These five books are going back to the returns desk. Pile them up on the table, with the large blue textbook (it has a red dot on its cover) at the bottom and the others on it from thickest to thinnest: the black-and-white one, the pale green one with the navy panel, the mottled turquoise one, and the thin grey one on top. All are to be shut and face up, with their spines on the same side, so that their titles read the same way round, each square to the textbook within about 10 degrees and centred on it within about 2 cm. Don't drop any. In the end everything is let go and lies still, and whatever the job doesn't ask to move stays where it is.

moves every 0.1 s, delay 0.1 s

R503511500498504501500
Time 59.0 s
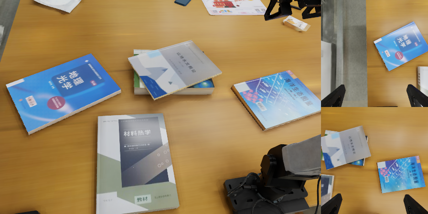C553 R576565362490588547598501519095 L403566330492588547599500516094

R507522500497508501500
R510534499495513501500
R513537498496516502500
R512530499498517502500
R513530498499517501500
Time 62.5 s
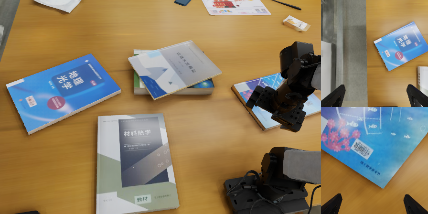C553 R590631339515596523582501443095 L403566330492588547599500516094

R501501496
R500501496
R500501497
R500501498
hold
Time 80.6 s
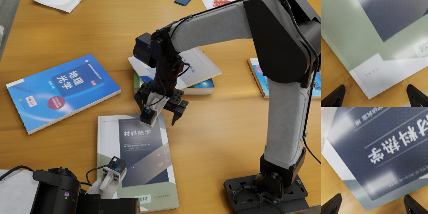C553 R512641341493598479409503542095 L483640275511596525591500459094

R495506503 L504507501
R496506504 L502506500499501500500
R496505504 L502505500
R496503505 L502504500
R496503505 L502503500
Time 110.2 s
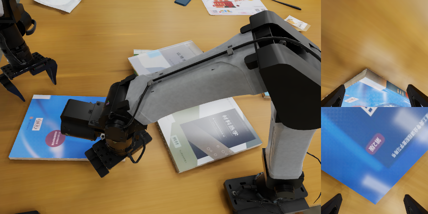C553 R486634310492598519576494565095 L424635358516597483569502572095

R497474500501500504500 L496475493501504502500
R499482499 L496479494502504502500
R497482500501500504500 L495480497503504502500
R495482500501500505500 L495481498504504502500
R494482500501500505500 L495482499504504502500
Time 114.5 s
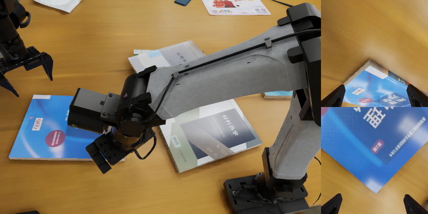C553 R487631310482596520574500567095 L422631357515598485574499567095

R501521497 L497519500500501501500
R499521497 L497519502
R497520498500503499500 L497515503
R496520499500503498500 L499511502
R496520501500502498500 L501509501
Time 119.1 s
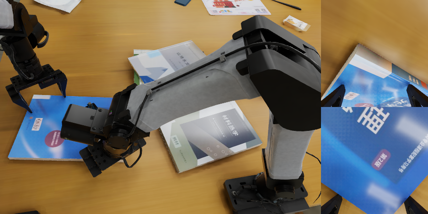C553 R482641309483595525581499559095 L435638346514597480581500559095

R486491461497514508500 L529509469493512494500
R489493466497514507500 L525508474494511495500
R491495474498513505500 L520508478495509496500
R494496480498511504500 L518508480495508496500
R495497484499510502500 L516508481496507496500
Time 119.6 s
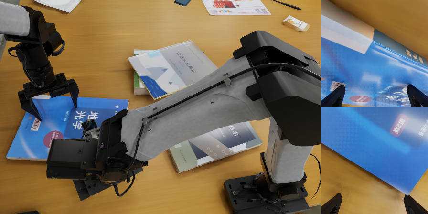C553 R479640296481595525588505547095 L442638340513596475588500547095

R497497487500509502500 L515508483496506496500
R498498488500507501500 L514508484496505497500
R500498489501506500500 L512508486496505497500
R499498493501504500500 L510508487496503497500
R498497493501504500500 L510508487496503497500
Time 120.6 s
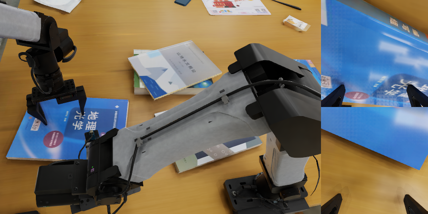C553 R480640289484595527593506535095 L447638336511596474592500538095

R498497499 L505508491496501497500
R497497499 L505508491496501497500
R498498499 L505508491497500497500
L505508491497500498500
L505508492496500498500
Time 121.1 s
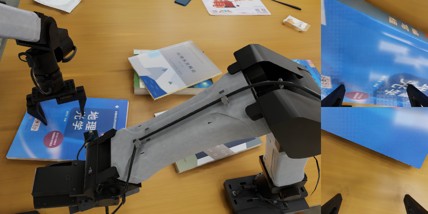C553 R479639289484595528594506535095 L447638336511596474593500538095

L505508492496500498500
L505508492496500498500
L505508492496500498500
R499500499 L503504496498500499500
L500499500500500500500
R501499493 L498499505
R504499489 L497499510
R506498485 L495498515
R507497484 L494498517
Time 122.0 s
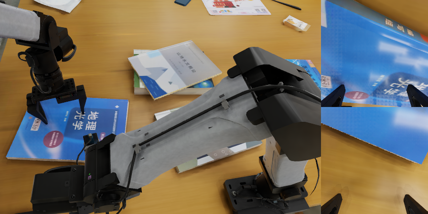C553 R479639286484595528593506536095 L447637338511597477593498537095

R506486491 L493491510497500501500
R504475497 L493483502495499501500
R502460501 L494471497495499501500
R499448502499501503500 L495462496495499501500
R501455502499501503500 L495470495496499501500
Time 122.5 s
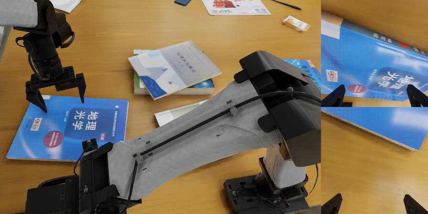C553 R480633283485595528593504536095 L447630342512596476593498537095

R503469503 L495479495497499501500
R506485503 L495489494
R506493503 L495494496
R504492503 L496495499
R502492502 L496495500
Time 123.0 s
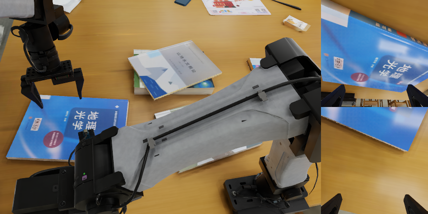C553 R480628283485595528593504536095 L447626340511596473593499537095

R501492502 L497495501
R501493501 L498496502
R501496501 L499498501
hold
R502502500
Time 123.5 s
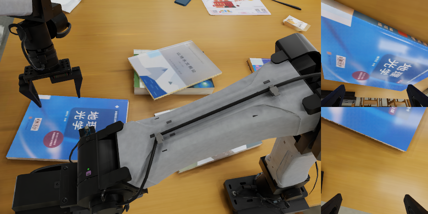C553 R480625283483595527593507536095 L446625340511596473593499537095

R502503500
R502503500
R501502500
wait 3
R500503509500496499500 L492503507501497501500
R501505518500493498500 L483505514502493501500
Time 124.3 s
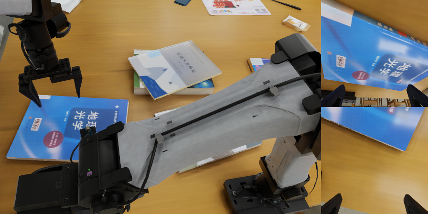C553 R481626283484595527593506536095 L446624341511596474593499538095

R503508529499488496500 L473508523503489502500
R502507534499485496500 L467512529503487502500
R500505527498484498500 L471515527502488503500
R500505525498481499500 L469521524500488503500
R500506525498480499500 L467523522500487503500
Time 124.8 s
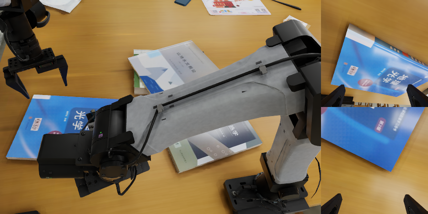C553 R485629298488596526590500544095 L434624349514597481586498551095

R499505522498481499500 L469521521500488503500
R498504519499483500500 L472520519500490504500
R498503516499484501500 L476519516500491503500
R497510508499487501500 L485526511499494503500
R494515502499490502500 L491532507499496502500
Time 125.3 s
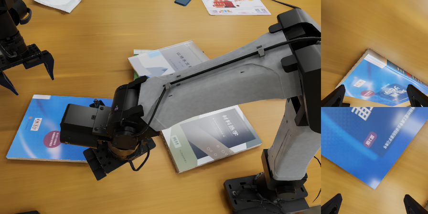C553 R488632307488597523581497558095 L424627355515598485578498562095

R492518498499493502500 L496535505
R492519498499495502500 L499536501497499501500
R493518498498497501500 L499533500497499501500
R493518499498497500500 L500530498497499501500
R493518500498497500500 L502527496497499501500
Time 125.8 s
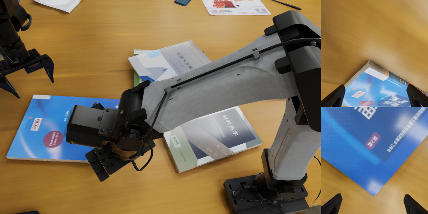C553 R487636307484596522579499561095 L423633356514598486578497563095

R493518502 L503526495497499501500
R493518502 L504525495497500501500
R493518502 L504523495497500501500
R494515501 L503520496
R495513500 L503518497
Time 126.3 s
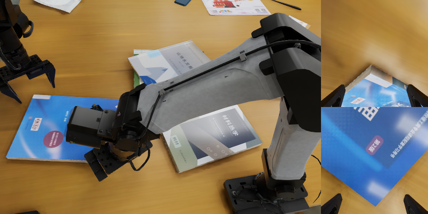C553 R486639308484596522579499561095 L423637355514598486577498563095

R495510499 L503516498
R496510498 L503515498
R496510498 L503515497497500501500
R496510498 L502515497497500501500
R497508499 L502514496497500501500
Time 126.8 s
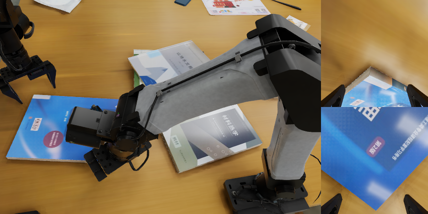C553 R485641308484596521578499562095 L424638355514598486577498563095

R497503499 L501512497
R497499500 L500506498
R497498500
R498499500
R499499500
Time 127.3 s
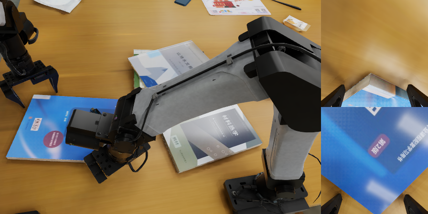C553 R485642308484597520577499563095 L424641354513598484577500564095

R499499500
R499499500
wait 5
R495499506 L505499495
R490500512 L510499490
R489500513 L511498490
R494502511 L510495493
R489498508502499502500 L513496490498499497500
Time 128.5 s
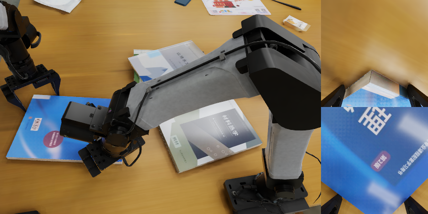C553 R481641311483596521578500562095 L426642351513598483577501564095

R479492509503499507500 L517496484495500494500
R477491501503501510500 L524496477492501492500
R475491493501502511500 L532495471490503490500
R477491484501505511500 L537495467489506490500
R480491478501509511500 L543495462489509490500
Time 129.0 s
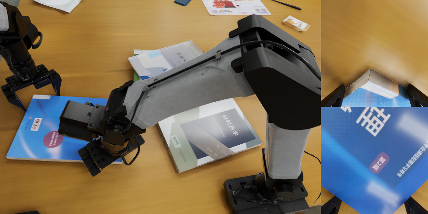C553 R481641310485597521579499561095 L427642351511598485578501563095

R482492471501512511500 L547495459488512489500
R483492469502513511500 L549496457488513489500
R483492472502514511500 L548496457488512489500
R483492475502514511500 L546496458488511489500
R482492483503512511500 L541496461488509489500
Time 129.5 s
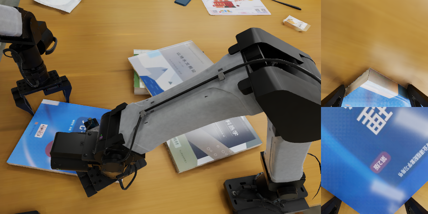C553 R484642297489597522586498550095 L435642346507598483587502550095

R480492488503511511500 L537496463488507489500
R480492492503510511500 L534496464488506489500
R480492493503508510500 L533496464488505489500
R481492494503507510500 L532496465487505490500
R481492495504506509500 L531496465487504490500
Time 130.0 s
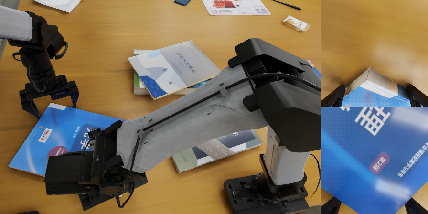C553 R484642291490597523591499542095 L440642343506598482590503543095

R481493496504506509500 L531496465487504490500
R482493496504506508500 L530496465487504490500
R482493498504506508500 L529496465488504490500
R482493501504505509500 L527496466488503490500
R482493504505503509500 L524496467487502490500
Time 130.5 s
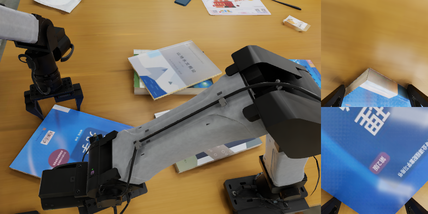C553 R484642287492597524593499537095 L443642341505598482592503539095

R482493506505502509500 L523496469487501490500
R482493506505502508500 L522496469487501490500
R482493507505502508500 L522496469487501490500
R482493506505502508500 L522496469487501490500
R483493506504501508500 L522496469487500490500
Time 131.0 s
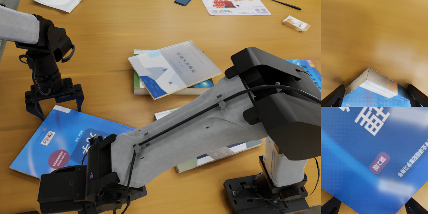C553 R484642287491596525593499536095 L443642341505598482592503538095

R483493505503501508500 L522496469487500490500
R483493505503501508500 L522496469487500490500
R483493506503501508500 L522496469487500490500
R494497505503500502500 L514495482493501493500
R505501504502499496500 L505495495499502496500
R506501504502499496500 L505495496499502496500
R509501499501499496500 L501494502500502497500
R512502493500499495500 L498494509502502497500
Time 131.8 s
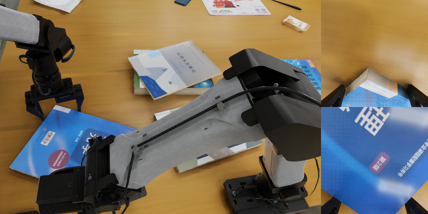C553 R484642287492596525593498536095 L443642341505598482592503538095

R513501489500499496500 L496494513501501497500
R514500487500499497500 L495494516
R513491486500499497500 L495487514
R513483487498499497500 L496482508498500498500
R514471491498500496500 L502475507499504496500
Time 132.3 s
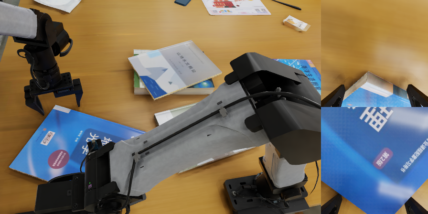C553 R483641285490596528593499537095 L442639345505598483593501537095

R514460494497500496500 L506472511500508494500
R515466506495496493500 L510478515502513492500
R516478517493493489500 L514485519503517490500
R523494529491488483500 L516493518503519490500
R530504538488485478500 L516497518503520490500
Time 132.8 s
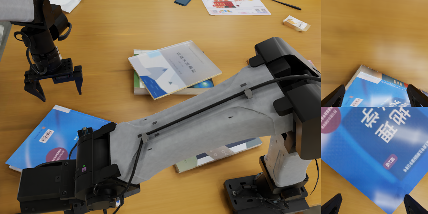C553 R479630290487596526592503538095 L444632351510599486597494524095

R532507529487483479500 L514498515503517491500
R532505523485481480500 L515498516504517491500
R532505521483479481500 L517499517505517490500
R531504517482479482500 L517500516505516491500
R533502518481479484500 L517500517506516491500
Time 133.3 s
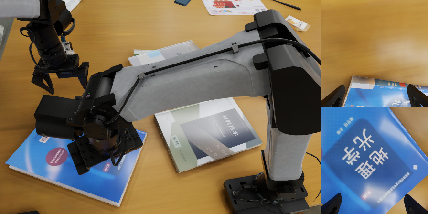C553 R481629309494599516586497551095 L448632356515598487599485505095

R535499519479479486500 L517500519507517491500
R535498514479479487500 L517500521507516491500
R534494513478480490500 L518500522508516491500
R534491510477479491500 L518499522508516490500
R534488509477479493500 L518499521508517490500
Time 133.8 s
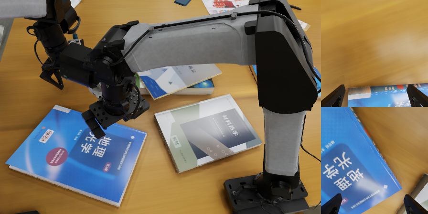C553 R486625326496600504576500565095 L453633360520597489597479487095

R535493510476479496500 L519498522509517490500
R537498510476479498500 L519498522509518490500
R536503505476480499500 L519498520509517491500
R534503503477480502500 L519497521509517491500
R532501503477480505500 L520496520510517490500
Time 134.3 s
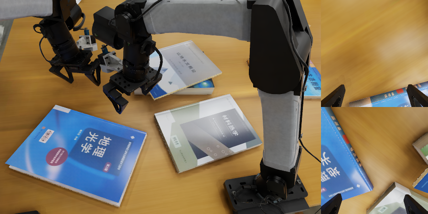C553 R495622343494599491563511577095 L457633365525596492591474468095

R529499501478481507500 L519495520509516490500
R528497501479481510500 L519495519509517490500
R529496502479482512500 L520494520510517490500
R526496497480483512500 L519495517509516491500
R526495498481484514500 L520494516509517491500
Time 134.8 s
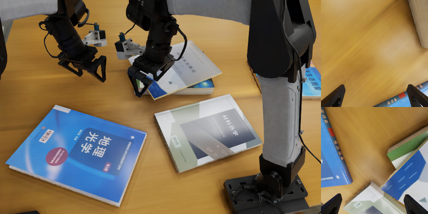C553 R506622357484597482548524585095 L462632370531595495582471450095

R527494497482484516500 L520494518510518491500
R523493494483485516500 L519494517509516491500
R523493494485485519500 L519494516509517491500
R524492495486486520500 L520494515510517490500
R521493492487487520500 L519494514509516491500
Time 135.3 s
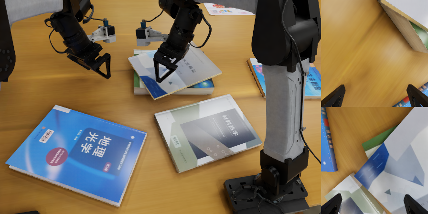C553 R517621369472593477531531590095 L466631375536593498570472434095

R522492494488488521500 L520494514510517491500
R522492494490488523500 L521493516511518490500
R518491492490489521500 L520493514510516491500
R519492492492489522500 L520493514510517490500
R520493493494490524500 L521493514511517490500
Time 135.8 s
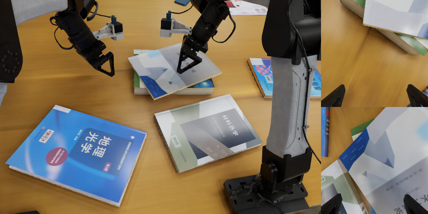C553 R530621380459588479516530594095 L471630378541591500556475421095

R516494490494491523500 L519493513510516491500
R517494491495492524500 L520493513510516491500
R519495492497492525500 L521492514512517490500
R514494491497493523500 L520493512510516491500
R516493492500494524500 L520493511511517491500
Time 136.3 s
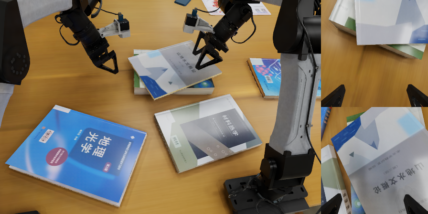C553 R544622387446582483504523597095 L475628382546589502540481410095

R517492494502494524500 L521492513512517490500
R513492493501495523500 L519492510511516491500
R511496492502495523500 L519492511511515491500
R509497491502496522500 L519492511510514491500
R506496490502497521500 L518493510510513491500
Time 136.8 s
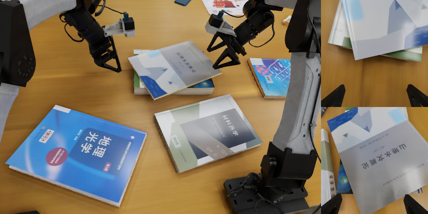C553 R557623392436576491496508600095 L479627385550586504524490403095

R502497489500498520500 L516494508508512492500
R496497485497498518500 L514494506507510493500
R492500483494499517500 L513495507506508493500
R490500482493499516500 L512495505505507493500
R490501481492500516500 L511495505504506493500
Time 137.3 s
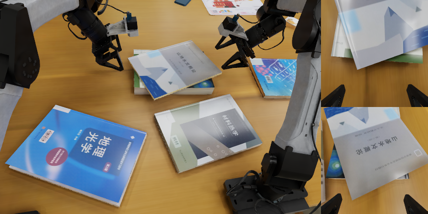C553 R563625395431573498493497600095 L481627386553585504515495401095

R489502480492501515500 L511495505504506493500
R489501480491501515500 L511494506504506494500
R490501481491501515500 L511494505504505494500
R490499483492501515500 L511495504504505494500
R488498482491501515500 L510496503503504494500
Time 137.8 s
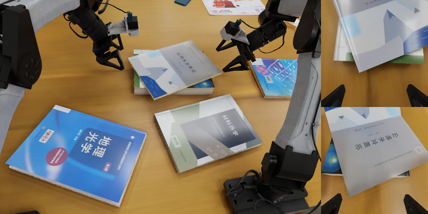C553 R565628396430571499492493599095 L482626387554584504512497401095

R485495481490501514500 L509496503503504494500
R484494480489502514500 L508496502502503494500
R483493479489502514500 L508496502502503494500
R483493479488502514500 L507497502502502495500
R483493478488502514500 L505499502501502497500
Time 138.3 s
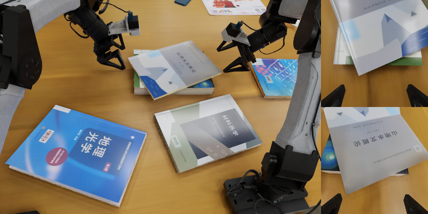C553 R565629396429570500492492599095 L484625387557582504509498400095

R485492481489502512500 L503500501
R488492484490501511500
R491492488493501508500
R493493492495501506500 L500498501
R496494496497501503500 L500498501
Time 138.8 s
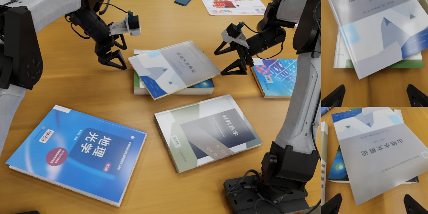C553 R562628391422563495493499600095 L484625387559581504508499400095

R498496498
R500498499
hold
hold
hold
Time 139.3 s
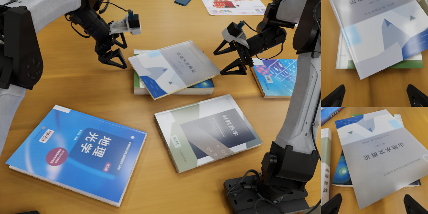C553 R561627391421561494493501600095 L485625387559581504508499400095

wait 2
R502510502501500496500 L499511501
R502519502501499494500 L500520501
R503525503502499492500 L500527500
R504522505502500492500 L500524500
R501522504501500494500 L501520502500499502500
R499521504501499495500 L503516503501499503500
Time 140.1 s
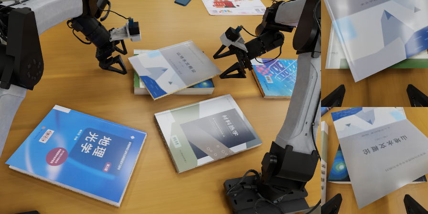C553 R562632390424564495494501600095 L485631387558581503508498400095

R497521503501499496500 L502517501501499504500
R497521502501499497500 L501518500500499505500
R497521502 L499518500499498505500
R498520502 L498517501499498505500
R497520502 L498516501499498505500
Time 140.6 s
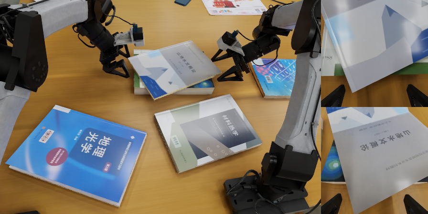C553 R561635391424565496494500600095 L487636387556583503507499400095

R497519501 L498513502500498505500
R497516502 L498508503501498504500
R498513502 L498504504501498502500
R499511502 L497502504
R499510501 L497501504
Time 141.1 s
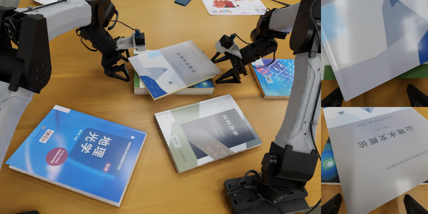C553 R560638391425566496494499600095 L487638386554584502507498400095

R499510501 L497502503
R499509501 L497502503
R500508500 L497502503
R500506500 L497502502
R501503501 L498501500
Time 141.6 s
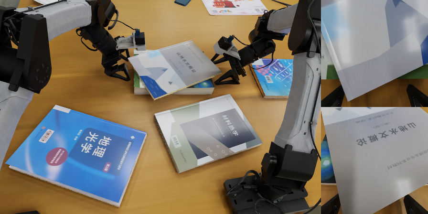C553 R560640391426567495493500600095 L487638387553585503508499400095

L498501499
L499501499
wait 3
R495499499 L505500499
R490499499 L510500499
R481496496499499503500 L523494498501502497500
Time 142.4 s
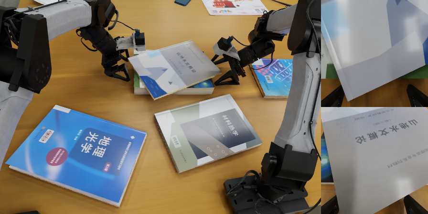C553 R560641391426567495493501600095 L487639387553585503509498400095

R474491495499499506500 L537490497502505493500
R473487496499499508500 L543486497503507490500
R465483489497500510500 L529486498503506490500
R453479482496499513500 L523487497503507490500
R452479481495499513500 L522487497503507489500
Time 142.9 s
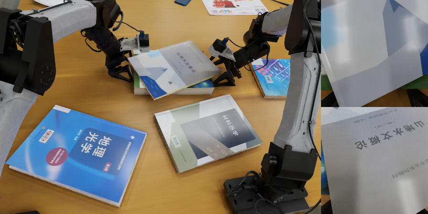C553 R557642390426567495494501600095 L489639386552585502507498400095

R442479477495499514500 L511488494502508489500
R434478475496500514500 L502488492501509490500
R426477471497501514500 L493486490501510491500
R434478476497499514500 L502481493502509491500
R433477477498499515500 L500481490501509492500
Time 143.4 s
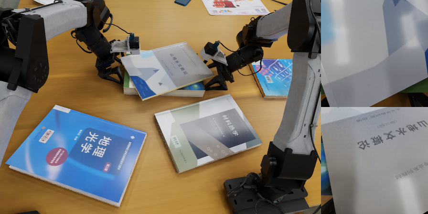C553 R547642384427568498499502600095 L479641385552585498502497400095

R431476476499498515500 L498482488501509495500
R425475472500499515500 L492482486500510497500
R434475477500497516500 L501482487500508496500
R433474478501497516500 L500483485499508498500
R432472478502496516500 L499483484498509500500
